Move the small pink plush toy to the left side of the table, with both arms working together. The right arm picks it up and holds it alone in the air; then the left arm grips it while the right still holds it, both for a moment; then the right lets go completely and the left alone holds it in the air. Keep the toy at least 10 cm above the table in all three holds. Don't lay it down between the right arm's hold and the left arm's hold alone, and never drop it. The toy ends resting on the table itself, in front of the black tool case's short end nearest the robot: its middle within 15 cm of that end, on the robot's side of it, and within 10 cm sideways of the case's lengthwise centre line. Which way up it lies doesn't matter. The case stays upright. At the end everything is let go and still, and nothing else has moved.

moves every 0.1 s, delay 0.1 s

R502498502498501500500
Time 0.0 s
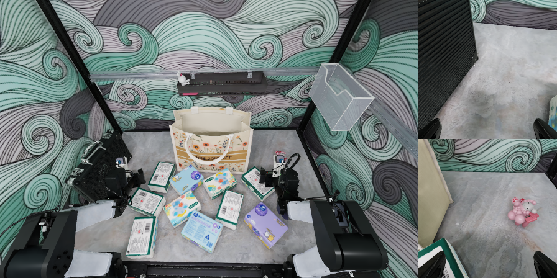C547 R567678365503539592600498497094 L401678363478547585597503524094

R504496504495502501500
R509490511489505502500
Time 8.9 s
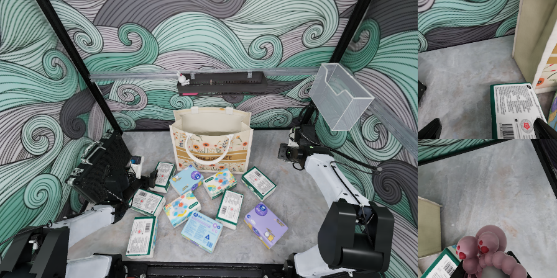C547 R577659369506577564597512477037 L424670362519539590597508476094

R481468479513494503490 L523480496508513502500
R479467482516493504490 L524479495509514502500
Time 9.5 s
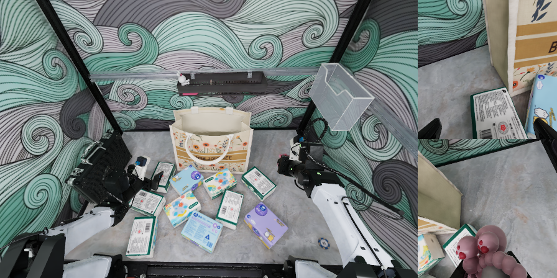C547 R569652354496566575597520488037 L433666359535534587590513459094

R465477487518488508490 L528477489511517503500
R462479490517487510490 L528477487512518503500
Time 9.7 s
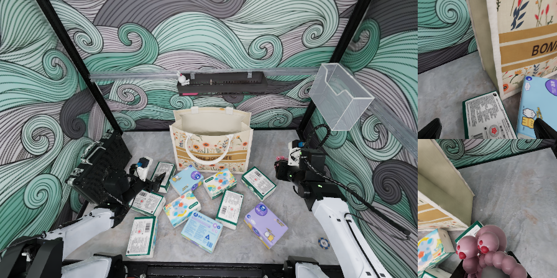C547 R564651350489560579597524495037 L437664357542531585586516452094

R458478493518486512490 L529477484512519503500
R463479494516487510490 L525480486511517502500
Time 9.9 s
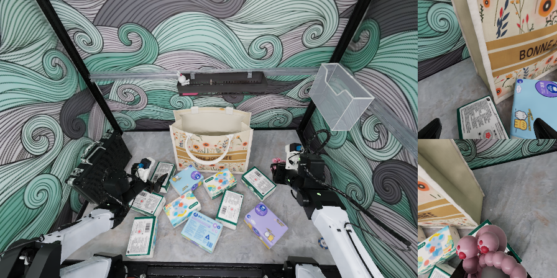C547 R559650348482555582596528502037 L440662356548529583582519446094

R460476494516486512490 L526478484512518502500
R458473495516485513490 L527479482512519502500
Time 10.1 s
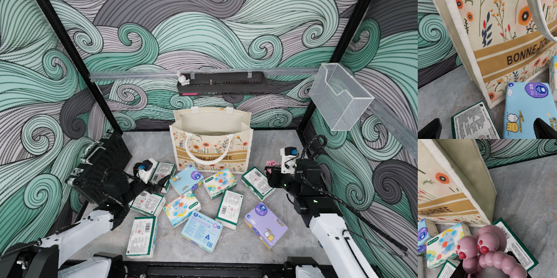C547 R553650346474550583594532510037 L443660354554526580578522441094

R462476495514487512490 L524481483511516502500
R460476494513485513490 L524479481512517502500
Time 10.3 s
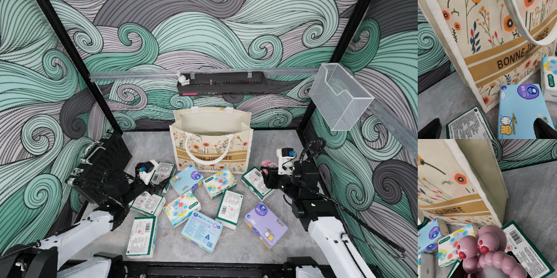C547 R547650346466545583591536517037 L447658351559524577573525436094

R458474493513484514490 L525479479513518502500
R462476493512486512490 L522481481511516502500
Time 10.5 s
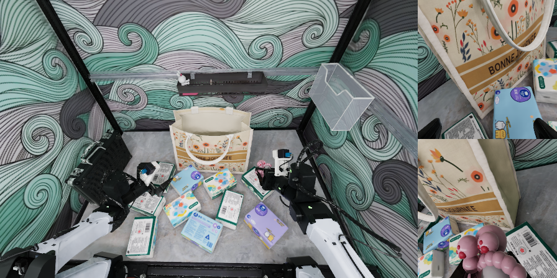C547 R542649345459541582588541524037 L449656349564521573568528432094

R459476490510484513490 L523481478512517502500
R457474488510483515490 L523481476513518502500
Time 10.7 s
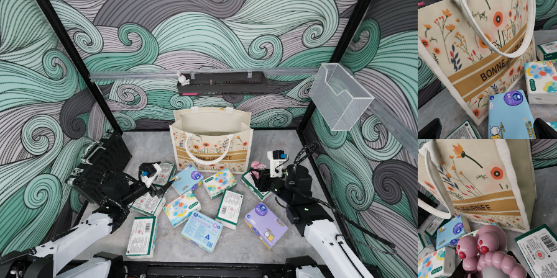C547 R536648344451536579584545532037 L452654347569519569563531429094

R463476489509485513490 L520483478511516502500
R461478487507484513490 L520483477512516502500
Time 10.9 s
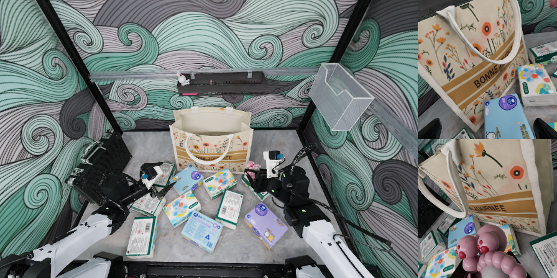C547 R530647342443531576578549539037 L455652344574516565557535426094

R459478485507483514490 L520483474513517502500
R463479486506485512490 L518485476511516501500
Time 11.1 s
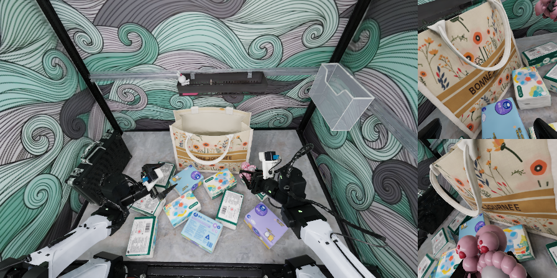C547 R525646341436527572573552544037 L457651341578514561552539424094

R462480483505484513490 L517485474512516501500
R461478481505483514490 L518485472513517501500
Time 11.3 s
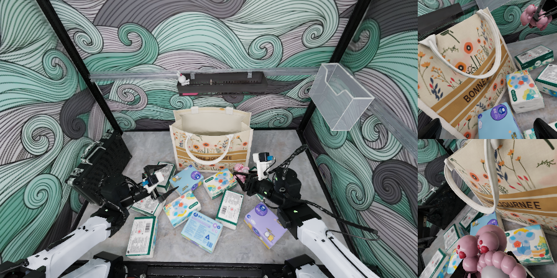C547 R519646339430524567566556550037 L460649338582512556546543422094

R466479482505484512490 L516486475512516501500
R465480478504483512490 L515485473513517501500
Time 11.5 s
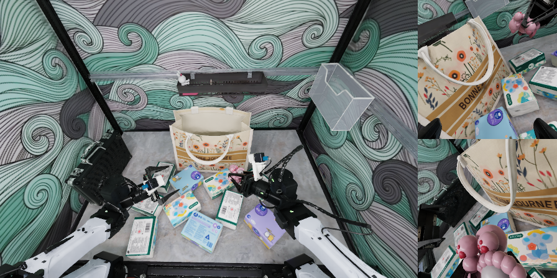C547 R514645337423521561559560554037 L462648335586510550540547421094

R463479476503482513490 L515485471514517501500
R467481477503483512490 L513486473512515500500
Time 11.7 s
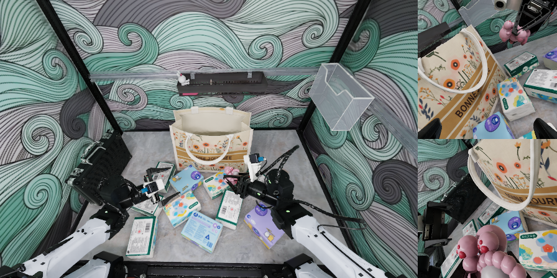C547 R509644334418517555552562558037 L463647332589509545535551421094

R468483475502483511490 L513486472513516500500
R471481475502484511490 L511489473512515500500
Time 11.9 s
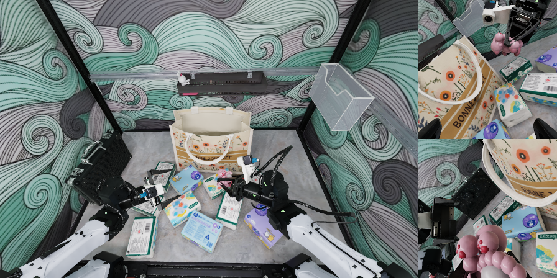C547 R503644332413515547544566561037 L465645328592506539529555422094

R471481473502484511490 L511490473512515500500
R480483480503488509490 L508491478509511500500
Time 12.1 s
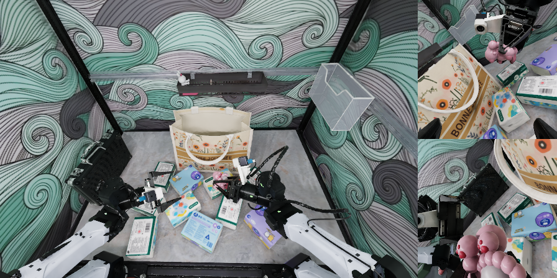C547 R498644328408511539535569564037 L467644324595504532523560423094

R485484482503490508490 L506492481508510500500
R487485483503491507490 L505493483507509500500
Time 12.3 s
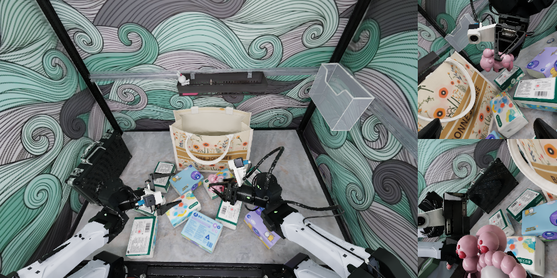C547 R496643326407509535531570564037 L467643322596503529520562424094

R486486482502491507490 L505494483506509500500
R487488483502491506490 L505495484506508500500
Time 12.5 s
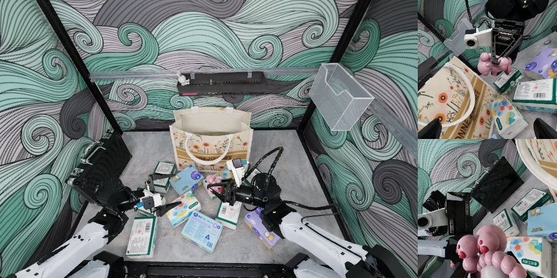C547 R494643324405507532527571565037 L468642321597503526518564426094

R490488485502492505490 L504495486505507500500
R491488486503493505490 L504496487505507500500
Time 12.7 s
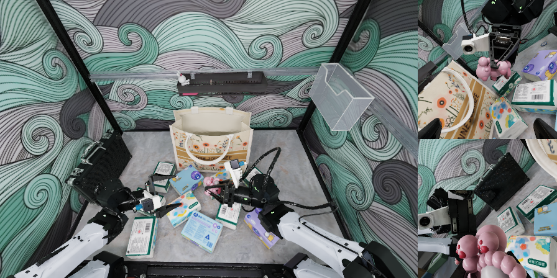C547 R492643323404506528524572565037 L468641319597502523516566427094

R491488486503494505490 L503497488504506500500
R491489486503494505490 L504497488504506500500
